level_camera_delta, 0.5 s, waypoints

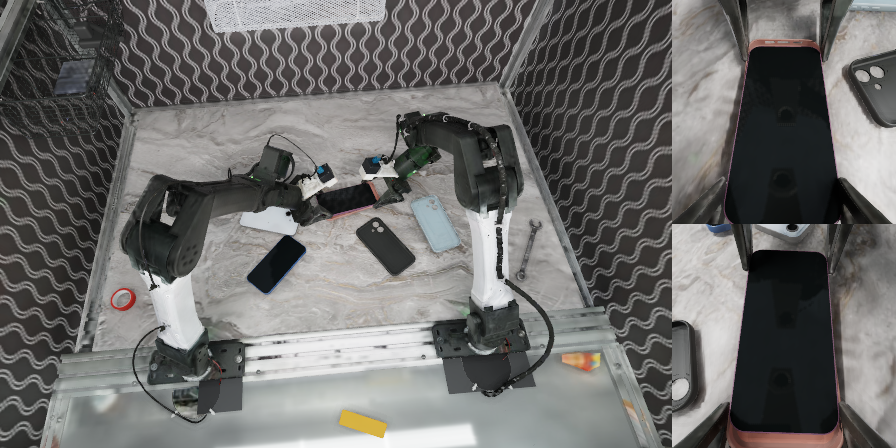R 76 833 517, -70 66 -26, -34 1 94, 75. L -46 818 476, 70 68 21, 33 -5 -94, 71. Camera 848, -2 89 46, 100 2 0

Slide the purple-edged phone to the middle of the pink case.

R500500500500500500459 L508498503501500502459
